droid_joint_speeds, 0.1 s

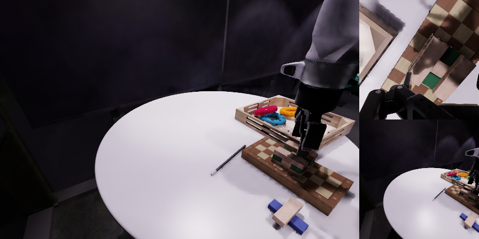R joints 20 -4 -4 -145 -3 140 -17, 436 133 94, 0 0 -100, -62 78 0, 88. Camera 257 557 387, 78 -38 -49, -46 -89 -4

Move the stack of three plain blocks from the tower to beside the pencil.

[0.00, 0.04, 0.01, -0.01, 0.00, 0.04, 0.55, 0.00]
